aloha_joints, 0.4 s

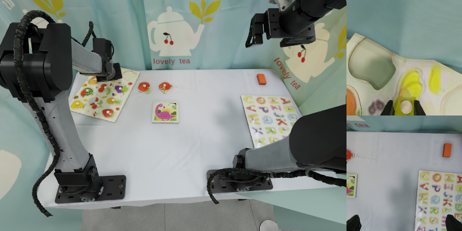R joints -13 78 99 -84 -7 -12, 279 -274 313, 47 1 -88, 1 -100 -1, 93. L joints -3 116 63 3 -9 -10, 486 233 22, 65 13 -75, 19 -98 -1, 23. Camera -104 3 580, 54 -6 -84, -6 -100 3
[-0.052, 2.017, 1.094, 0.061, -0.165, -0.173, 0.25, -0.232, 1.357, 1.726, -1.465, -0.120, -0.208, 1.00]

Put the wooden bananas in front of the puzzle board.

[-0.052, 2.015, 1.087, 0.081, -0.153, -0.161, 0.26, -0.232, 1.357, 1.726, -1.465, -0.120, -0.208, 1.00]
